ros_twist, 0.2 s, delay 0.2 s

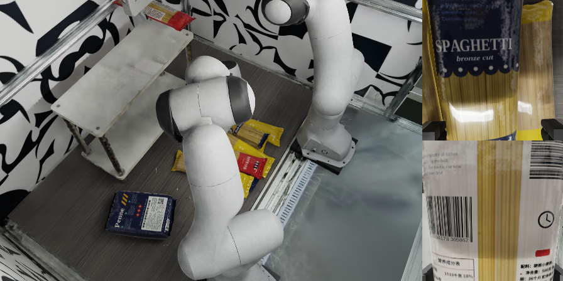R 639 -183 423, -17 -1 -99, 5 -100 0, 70. L 282 -176 60, -20 2 -98, 6 -100 -3, 78. Camera -109 516 1177, 32 -43 -84, -82 -57 -2

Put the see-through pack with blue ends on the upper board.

right_twist: {linear: {x: 0.000, y: 0.000, z: 0.000}, angular: {x: 0.00, y: 0.00, z: 0.00}}
right_gripper: {position: 0.062}
left_twist: {linear: {x: 0.001, y: -0.032, z: 0.020}, angular: {x: 0.00, y: 0.01, z: -0.04}}
left_gripper: {position: 0.078}
